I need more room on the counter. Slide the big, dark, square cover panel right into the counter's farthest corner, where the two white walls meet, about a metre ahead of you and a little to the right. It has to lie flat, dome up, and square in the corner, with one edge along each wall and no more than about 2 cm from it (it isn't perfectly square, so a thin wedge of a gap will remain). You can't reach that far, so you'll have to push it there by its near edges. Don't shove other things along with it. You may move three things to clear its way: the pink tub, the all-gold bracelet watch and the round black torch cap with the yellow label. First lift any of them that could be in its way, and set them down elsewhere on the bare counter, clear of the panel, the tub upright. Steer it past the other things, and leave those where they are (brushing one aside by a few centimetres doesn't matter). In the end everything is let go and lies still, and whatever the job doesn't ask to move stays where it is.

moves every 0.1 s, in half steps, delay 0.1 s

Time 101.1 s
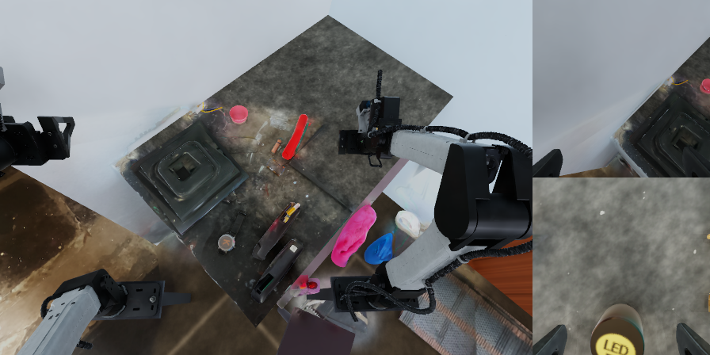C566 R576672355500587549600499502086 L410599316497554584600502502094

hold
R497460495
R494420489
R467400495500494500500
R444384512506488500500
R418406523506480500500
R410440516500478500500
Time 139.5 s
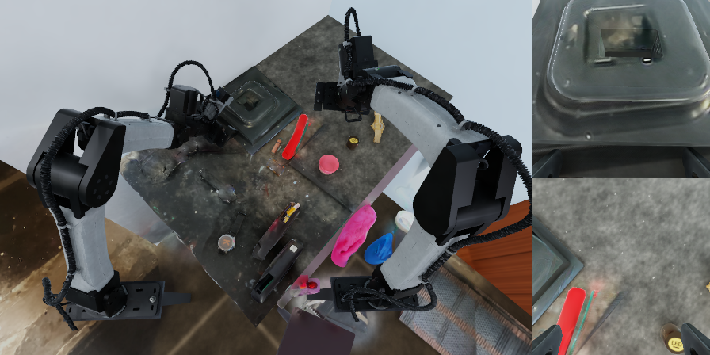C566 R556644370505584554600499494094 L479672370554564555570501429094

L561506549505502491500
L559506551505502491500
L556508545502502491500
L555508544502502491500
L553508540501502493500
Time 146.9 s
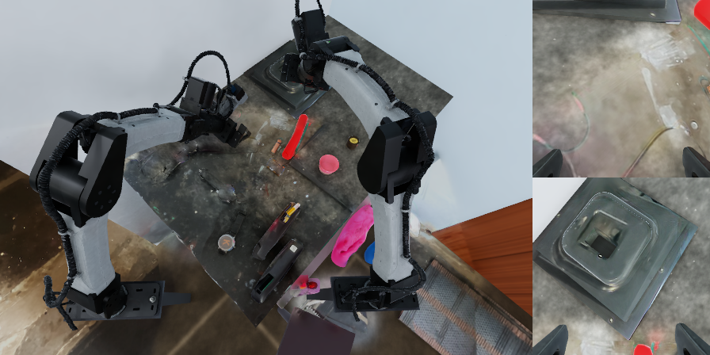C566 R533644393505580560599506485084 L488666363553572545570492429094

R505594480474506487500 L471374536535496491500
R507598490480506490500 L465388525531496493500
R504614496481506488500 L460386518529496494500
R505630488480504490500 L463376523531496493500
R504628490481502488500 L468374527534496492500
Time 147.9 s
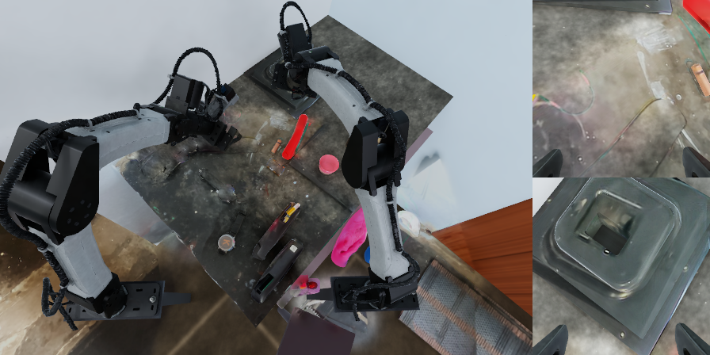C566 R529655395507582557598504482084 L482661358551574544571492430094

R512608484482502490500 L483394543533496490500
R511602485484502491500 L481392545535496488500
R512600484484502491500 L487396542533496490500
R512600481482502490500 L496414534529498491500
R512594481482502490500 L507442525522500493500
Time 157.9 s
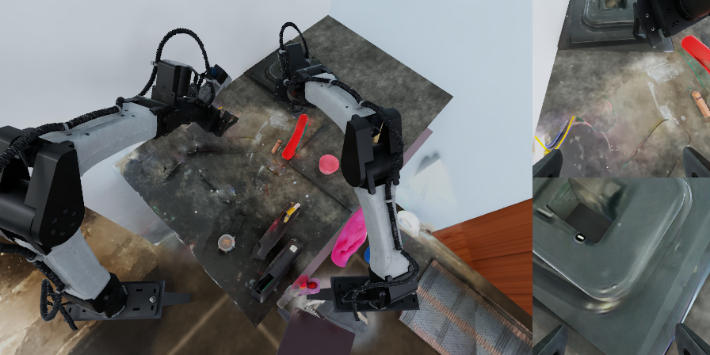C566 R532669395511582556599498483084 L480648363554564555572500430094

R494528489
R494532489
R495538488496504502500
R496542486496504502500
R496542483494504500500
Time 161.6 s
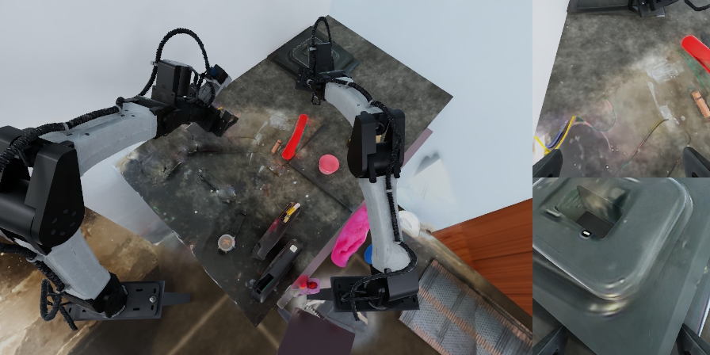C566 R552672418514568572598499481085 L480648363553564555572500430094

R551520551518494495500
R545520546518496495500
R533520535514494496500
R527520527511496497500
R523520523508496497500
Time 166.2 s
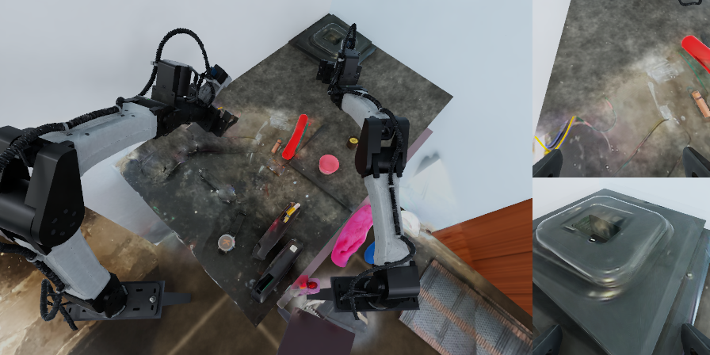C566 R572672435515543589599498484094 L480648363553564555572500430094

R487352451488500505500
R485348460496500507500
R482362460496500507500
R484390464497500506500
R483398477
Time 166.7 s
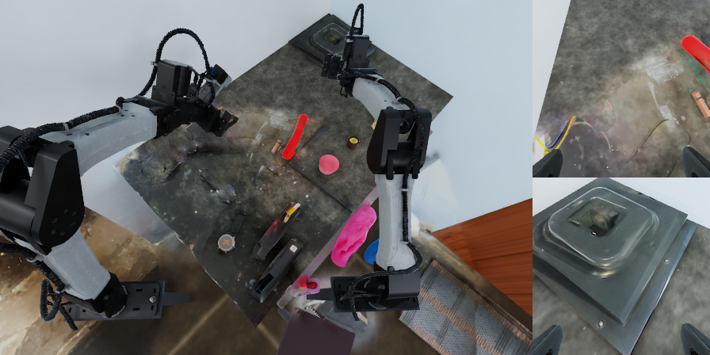C566 R573662426515556581599496485094 L480648363553564555572500430094

R484402488509502505500
R484402494512502505500
R486398495514502505500
R486394498516502503500
R487396499516500503500
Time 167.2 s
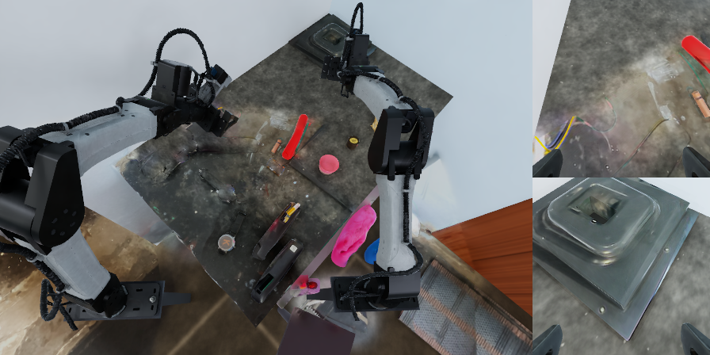C566 R572662424515560578599496485094 L480648363553564555572500430094

R492406503516500503500
R500430503511502502500
R504462501507502501500
R504492501
R504506501
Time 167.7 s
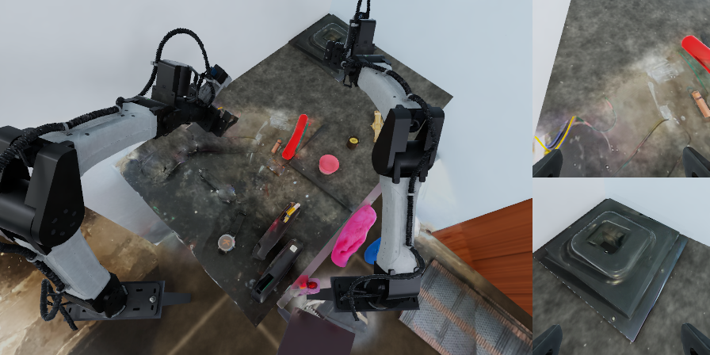C566 R570648424513555583599499485094 L480648363553564555572500430094

R504506501
R504506501
R504506501
R504506501
R504506501
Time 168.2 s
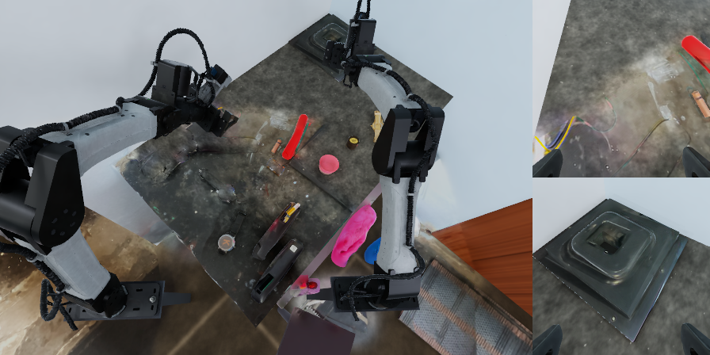C566 R570648424513555583599499485094 L480648363553564555572500430094

R501506501
R501506501
R501506501
R501506501
R501506501
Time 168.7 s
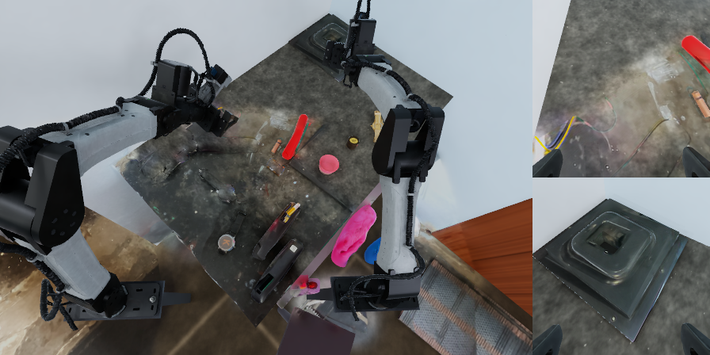C566 R570648424513555583599499485094 L480648363553564555572500430094

R501506501
R501506501
R501504501
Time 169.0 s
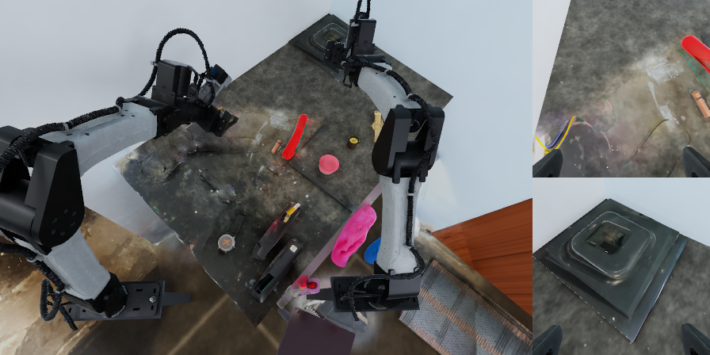C566 R570648424513555583599499485094 L480648363553564555572500430094

R501504501
R501504501
R501504501
R501504501
R500504500
R501504501
R499504501
R499504501
R499504501
R501504501
done
